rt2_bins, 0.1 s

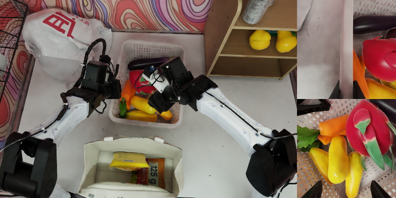R 372 20 127, 25 44 -86, 77 -63 -10, 66. L 425 175 92, 55 -27 -79, -8 -96 27, 15. Camera 32 44 905, 39 1 -92, 4 -100 1

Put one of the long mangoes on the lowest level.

0 128 128 128 128 128 128 67 128 128 128 128 128 128 228
